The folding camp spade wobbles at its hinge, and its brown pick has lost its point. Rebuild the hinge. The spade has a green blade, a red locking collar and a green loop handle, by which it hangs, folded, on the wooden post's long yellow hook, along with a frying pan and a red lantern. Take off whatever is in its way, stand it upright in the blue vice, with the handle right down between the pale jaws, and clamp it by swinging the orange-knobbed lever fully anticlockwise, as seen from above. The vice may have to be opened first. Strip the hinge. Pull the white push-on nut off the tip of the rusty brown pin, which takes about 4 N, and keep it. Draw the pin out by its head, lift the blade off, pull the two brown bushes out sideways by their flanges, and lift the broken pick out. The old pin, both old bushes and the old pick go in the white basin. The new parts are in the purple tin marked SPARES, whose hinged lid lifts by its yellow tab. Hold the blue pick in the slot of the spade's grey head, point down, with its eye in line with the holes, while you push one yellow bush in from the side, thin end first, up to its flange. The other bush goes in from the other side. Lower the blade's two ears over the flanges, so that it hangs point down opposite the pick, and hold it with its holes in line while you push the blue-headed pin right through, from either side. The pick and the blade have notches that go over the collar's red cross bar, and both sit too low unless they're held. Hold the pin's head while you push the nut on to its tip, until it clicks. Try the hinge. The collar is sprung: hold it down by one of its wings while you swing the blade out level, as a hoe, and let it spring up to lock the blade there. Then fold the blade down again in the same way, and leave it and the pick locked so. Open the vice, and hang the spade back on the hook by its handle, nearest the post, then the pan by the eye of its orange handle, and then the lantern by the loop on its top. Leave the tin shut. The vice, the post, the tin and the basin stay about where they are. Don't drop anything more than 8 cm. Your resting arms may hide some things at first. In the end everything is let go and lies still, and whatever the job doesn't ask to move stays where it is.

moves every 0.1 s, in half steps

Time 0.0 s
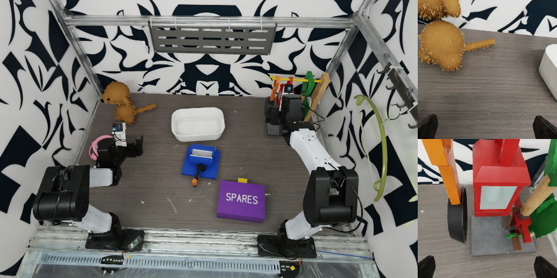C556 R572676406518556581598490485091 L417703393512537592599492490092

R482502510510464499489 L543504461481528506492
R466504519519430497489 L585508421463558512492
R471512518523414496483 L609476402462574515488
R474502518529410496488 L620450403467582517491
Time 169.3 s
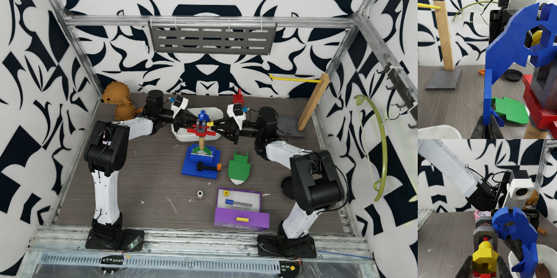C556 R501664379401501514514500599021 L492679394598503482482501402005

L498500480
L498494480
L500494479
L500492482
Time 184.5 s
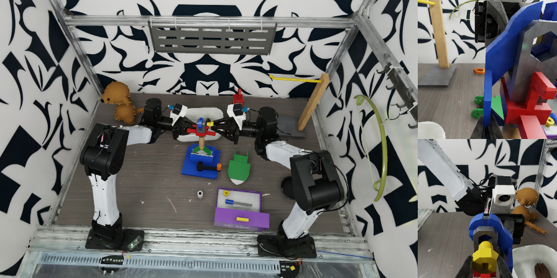C556 R501664379401501514514500599021 L491681387599503484484499401005

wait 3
R499500501
R496500501
R496500501
R496502501
R496502501
R496502501
R496502501
R496502501
R497500503
hold
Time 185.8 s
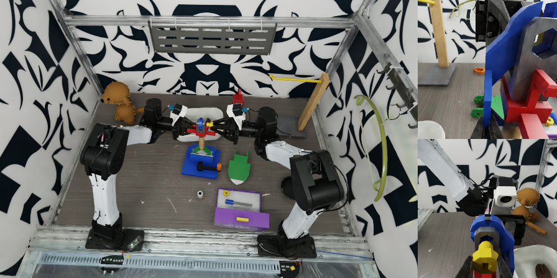C556 R500664378401501514514500599021 L491681388599503484484499401005

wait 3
R497502503
R497502503
R496502501
R497502503
R493502504
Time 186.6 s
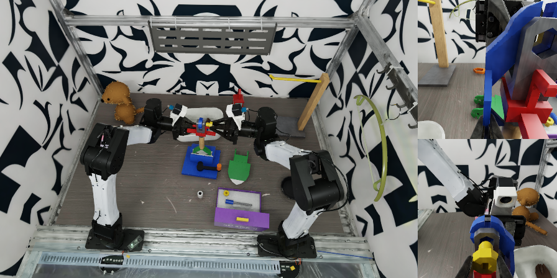C556 R500664378401501514514500599021 L491681388599503483484499401005

R491502505
R488500505
R490502507
R493502507
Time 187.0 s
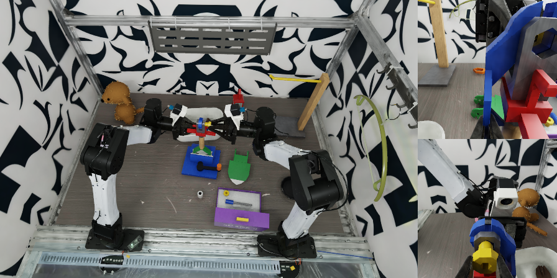C556 R499664378401501514514499599021 L491681388599503483483499401005

R494502505
R496502504
R497502503
R497502503
hold
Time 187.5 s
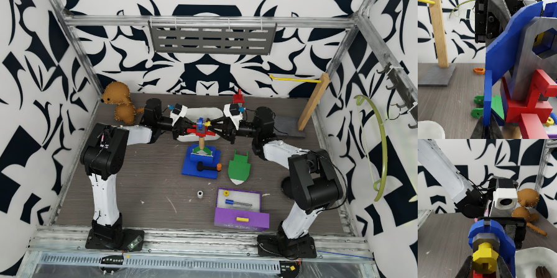C556 R498664379401501515514499599021 L491681388599503483483499401005

hold
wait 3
R499500501
R496500501
R491500502
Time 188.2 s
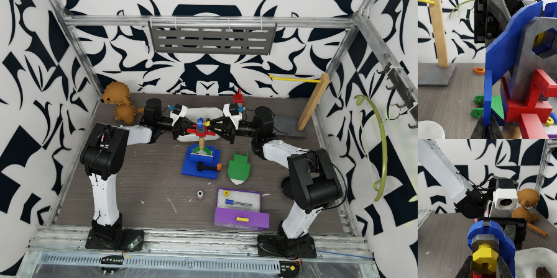C556 R497664379401501514514499599021 L491681388599503483483499401005

R491500502
R490500501
R491500502
R493500501
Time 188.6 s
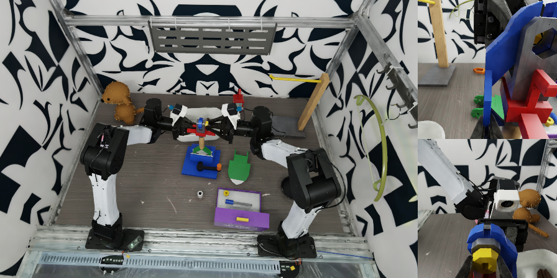C556 R496664379401501514514499599021 L491681388599503483483499401005

R496500501
hold
hold
hold
L500500500500500500519
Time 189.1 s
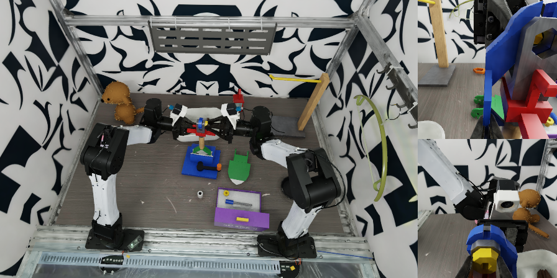C556 R496664379401501514514499599021 L491681388599503483483499401005

L500500500500500500519
L501500504500496500511
L506498495
L506498495
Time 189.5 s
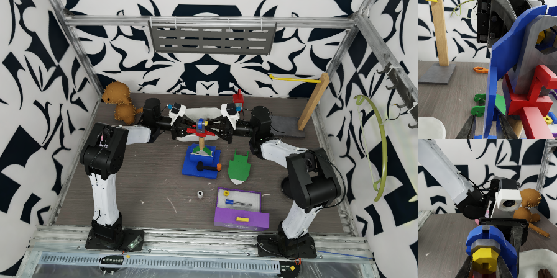C556 R496665379401501514514500599021 L490682388599503484484497401023

L507498496
L507496496
L506498497
R499498501500502500515 L475502496
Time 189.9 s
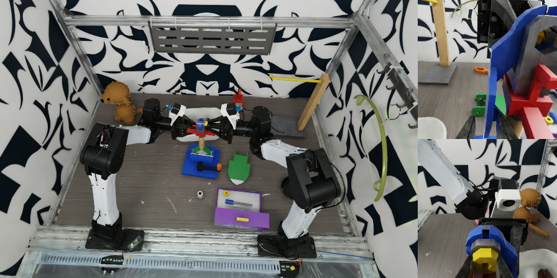C556 R496665379401501514514500599022 L490682388599502484484498401023

R500498503500502500515 L442508496500502500500
R499498501500502500513 L424510496497500500500
L418502496496498501500
R527502494497496500500 L432486502500492503500
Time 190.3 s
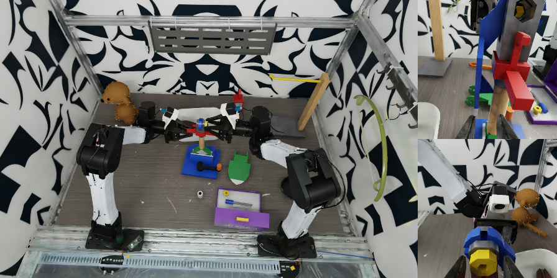C556 R495664380401501515515500599035 L482686386598502482482493402023

R550504490496494498500 L445478504504490504500
R559504509494494497500 L457482503505488512500
R559502527492496494500 L460486504506486516500
R546490545496496496500 L451506469500480535500
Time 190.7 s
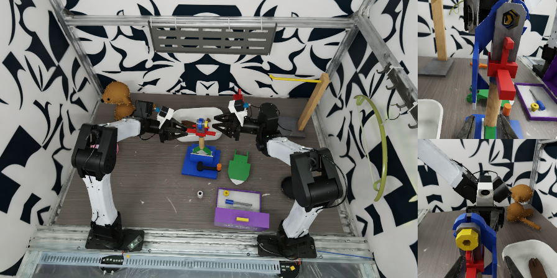C556 R503663384401503517517501599035 L478684385599503484484495401023

R539482559502496496500 L440530430493472555500
R526502541497496497500 L444538408487468566500
R518518517492496497500 L451540407488466570500
R509522495492494497500 L471548426485460576505
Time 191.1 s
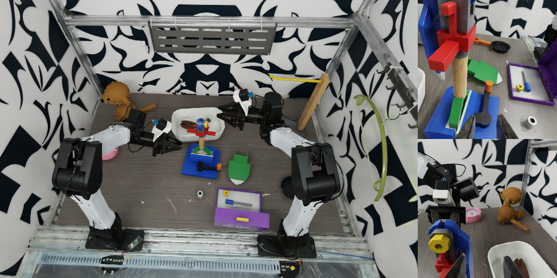C556 R507661391402504518518500598035 L473687369596528494497488401024

R506516492496494498500 L488558441479454578505
R506512495497494500500 L512564454476448584500
R506510495 L521564470478444587500
R506510497 L532562482481442587500
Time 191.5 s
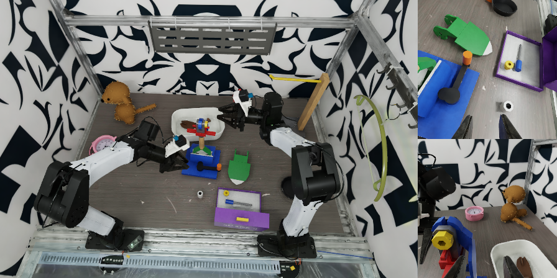C556 R507662391401504516516501599035 L481695353580560497512479403028

R504508499 L536562489484442587500
R501506499 L536552495486442586505
L538546501490444584500
L531548496488446586500
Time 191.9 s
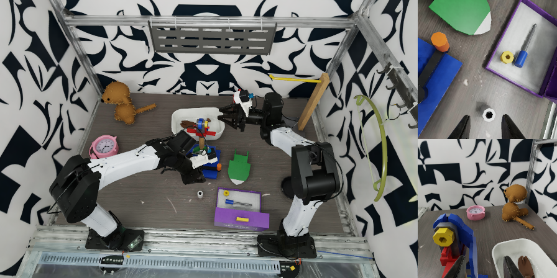C556 R507662390401504515515502599035 L496703344551586498532479407032

L526546490490448587500
L522540488491450589500
L519534485492454590500
L539530495497462575500
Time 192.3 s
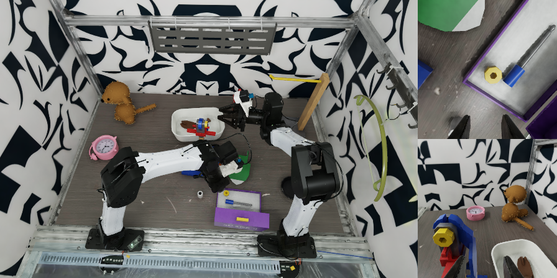C556 R507662390401504515515501599035 L512711338519598495549486414032

L556528503501470561500
L519514515505476544500
L478502523505482533500
L441490524507486529500
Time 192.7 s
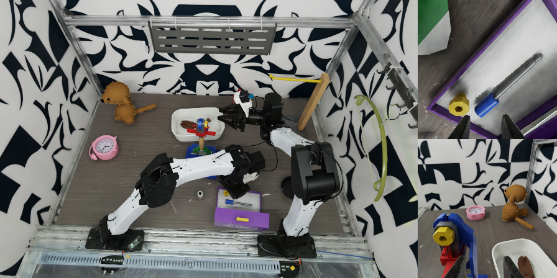C556 R507663390401504515515501599035 L522716334503600492556491417032

L450484534510488520500
L463482539512490513500
L467482541514490512500
L473484535511492509500
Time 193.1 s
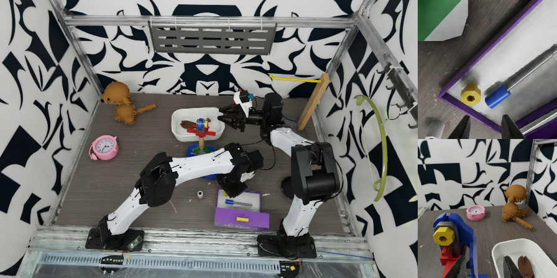C556 R507663390401504515515501599035 L518715336498600493559496419032

L480488526510496508500
L489492512506498503500
L497494503
L500496500
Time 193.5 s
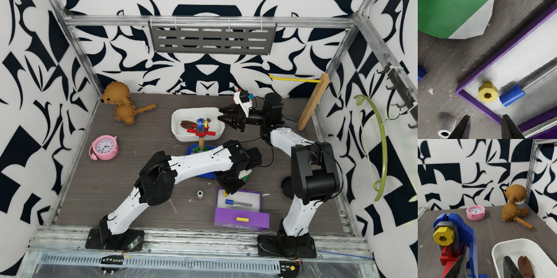C556 R507663390401504515515501599035 L516714338495600496560500420032

L501496499
L501496499
L503496497
L501496499
L501496499
L501496499
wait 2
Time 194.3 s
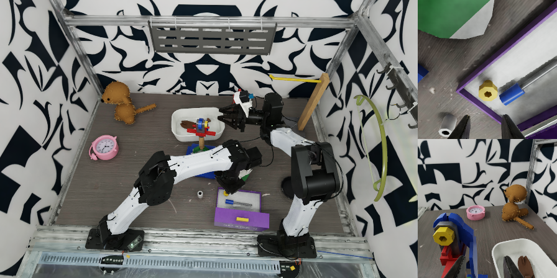C556 R507663390401504515515501599035 L516713338496600497560500420032

hold
L501504499
hold
hold
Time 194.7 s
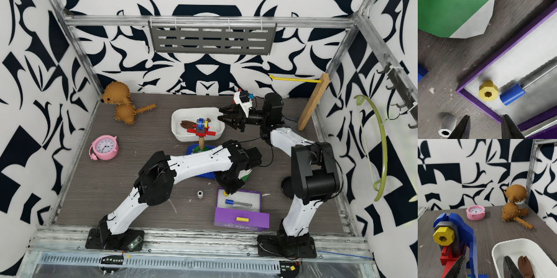C556 R507663390401504515515501599035 L516714338496600497560500420032

hold
hold
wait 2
L507526502501502499500
L512552505503502494500
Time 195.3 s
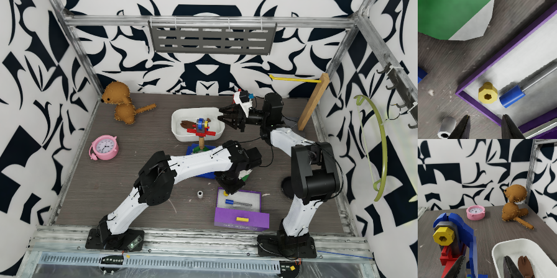C556 R507663390401504515515501599035 L516715338496600497560500420032

L507560502503502497500
L503552500501502499500
L506532500
L504522499500502500500
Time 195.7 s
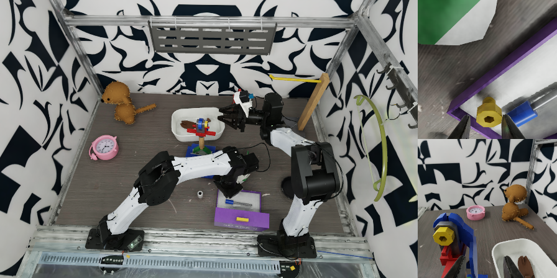C556 R507663390401504515515501599035 L515722338496600497560500420032

L504514499
L504508499
L504508499
L504508499
L504508499
L504508499
L503508500
L503508500
L503508500
L501508499
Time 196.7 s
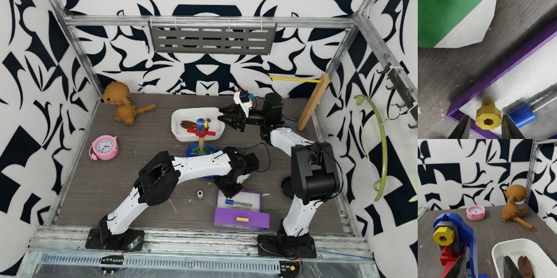C556 R507663390401504515515501599035 L516722338497600497560500420032

L500510500
L497510500
L497508500
hold
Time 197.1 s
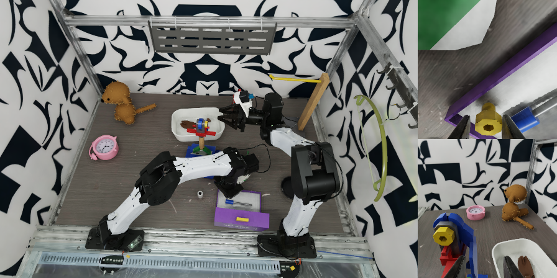C556 R507663390401504515515501599035 L516724338496600497560500420032

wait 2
L500498500
L500496500
L503494500
L506492500
L501494499499500501468
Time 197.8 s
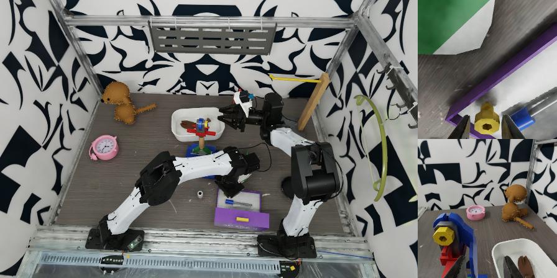C556 R507663390401504515515501599035 L517723339498600498560499420027

L496500498498500504468
L490504495498498504480
L490504495498500504480
L492502497498498504480
L492502497
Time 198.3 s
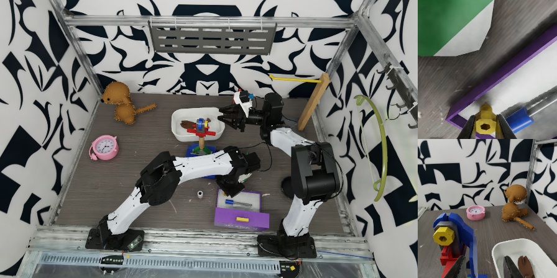C556 R507663390401504515515501599035 L517722339497600497560499420021

L492502497
L494502497
L496502498
L501468501500502497490
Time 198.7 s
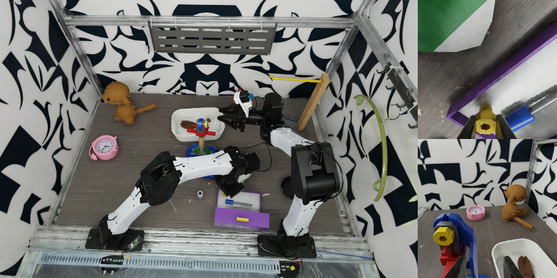C556 R507663390401504515515501599035 L516722339496600497560500420021

L505434506499504493490
L500408518509512468490
L491394529517522444490
R491500487500502500491 L456386534521528427490
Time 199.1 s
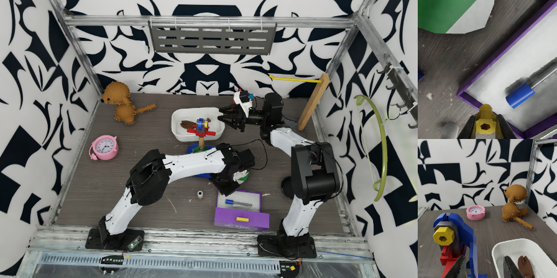C556 R507663390401504515515502599033 L511715338504600497556496417021

R482500474501502499491 L454370547526532412490
R477498459503502500486 L452372546528536405490
R471480450508502500490 L453380537528540405490
R473468443513500502486 L452388530529544407490
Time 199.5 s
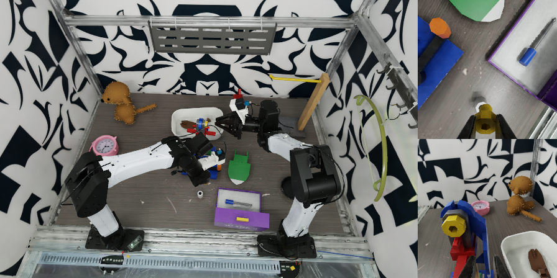C556 R504668385401507515516507599015 L494701343540592502543483412021

R475466445513500502491 L449386524530546405490
R482468462511500503500 L445380523533546403490
R491472481510500502500 L441374518535548401490
R497472494508502503500 L446372530539546403490
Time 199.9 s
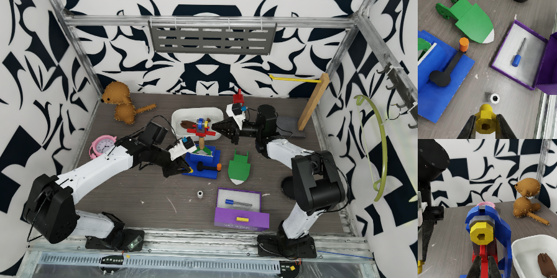C556 R501667379401506514515505599007 L479688350573568504526477406021

R499472496508502503500 L450372537542544403490
R500472494508500503500 L467380556543538410490
R499474493508500503500 L479386570540534416490
R499476493508500503500 L504392591539532424490
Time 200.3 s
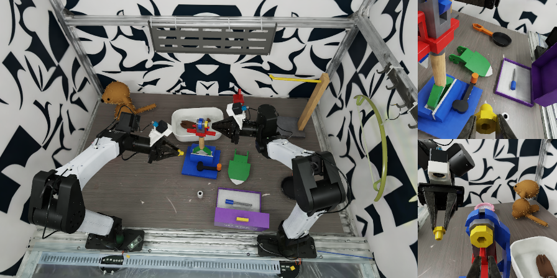C556 R501665379401505515515503599007 L472677362594535502510479403021

R499482496507500502500 L514388606540528431490
R497490497 L519398590540524443490
L516408572535520455490
L512418546530516465490
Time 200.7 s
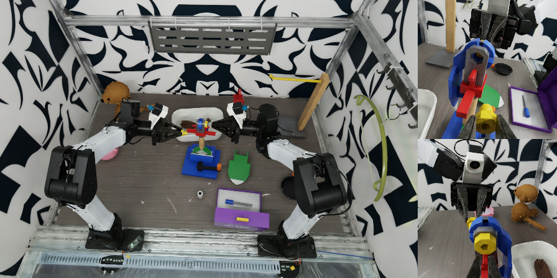C556 R501664378401504515515501599007 L475670377599512498499486401021

L510424532528516472490
L515440519524516479490
L519460510518516484490
L531476499513518488490
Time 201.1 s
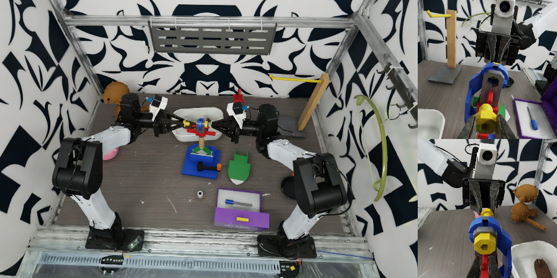C556 R501664379401504515515501599007 L476666383600503495495490401021

L543482488512522492490
L533478483513518494490
L518472487517512495490
L516472485517508495490
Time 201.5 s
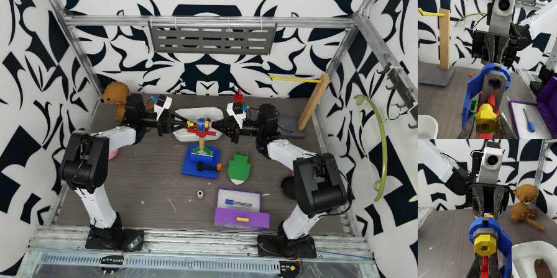C556 R501664379401504515515501599007 L480667383599501489489488401021

L516472485517508495490
L516472485517508495490
L514472485519508497490
L514474485519508497490
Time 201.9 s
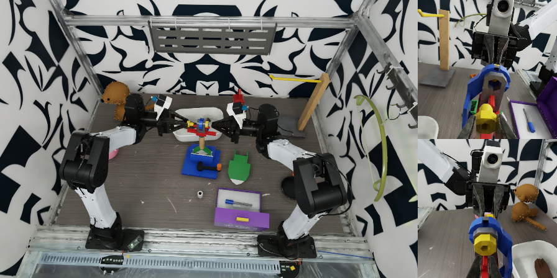C556 R501664378401505515515502599007 L480667383599500489489489401021

L514476485516506497490
L514478485513506496490
L514480485511506498490
L514482485509506498490
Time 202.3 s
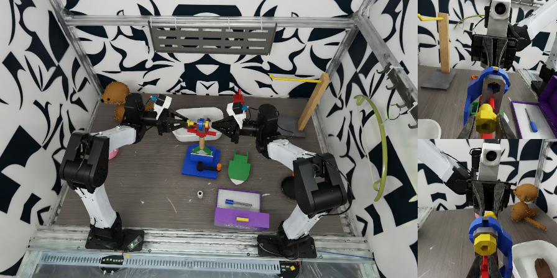C556 R501664378401505515515502599007 L480666383599500488488492401021

L514484485507506499490
L514484485507506499490
L514484485507506499490
L514484485507506499490
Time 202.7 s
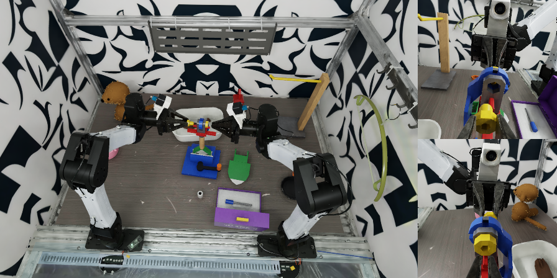C556 R501664378401505515515502599007 L480666383599500488488492401021

L514484485507504499490
L514484485507504499490
L514484485506504497490
L514484485506504497490
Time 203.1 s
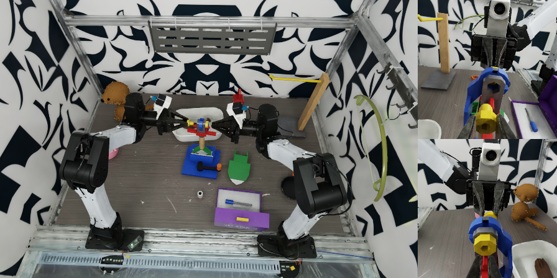C556 R501664378401505515515502599007 L480665383599500488488493401021

L514484485507504499490
L509490486504504499490
L493498495
L490498498
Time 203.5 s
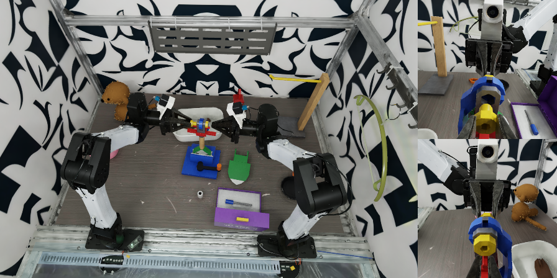C556 R501664379401505515515502599007 L483664382599500485485495401021

L490498498
L490498498
L490500498
L491500502
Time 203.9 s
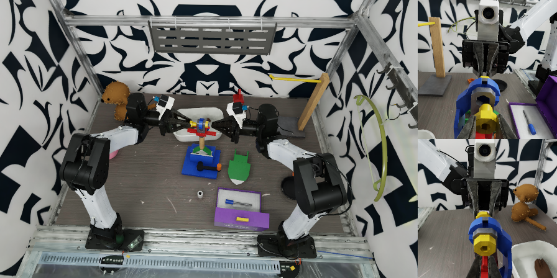C556 R501664379401505515515501599007 L483663380599500484484496401021

L493502507
L495504507
L497504508
L497504508
R496502501 L500500508
R491502502 L501498510
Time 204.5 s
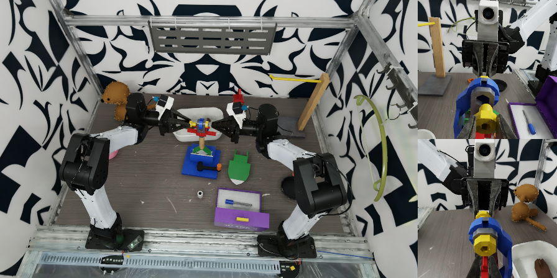C556 R501664378401504515515501599007 L482663381599500484484496401021

R487500504501502499500 L502494509
R486502505 L504492510
R488504505 L504492510
R496508504 L504492510
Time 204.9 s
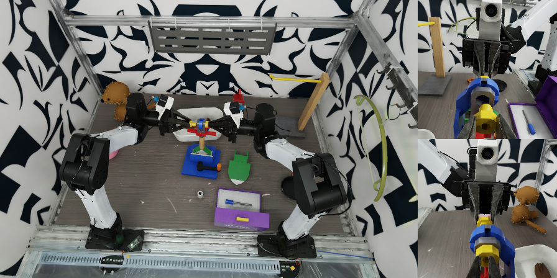C556 R499663378401504515515500599007 L482663381599500484484495401021

R500508506 L504492510
R501508504 L504492510
R501508504 L504494507
R501508504 L504500504
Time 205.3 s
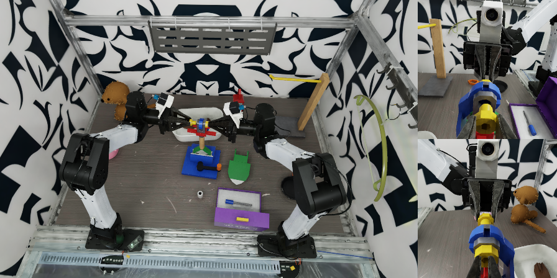C556 R499663379401505515515500599007 L482662381599500484484496401021

R501508504 L503502503
R501508504 L503502503
R500508503
R500506503
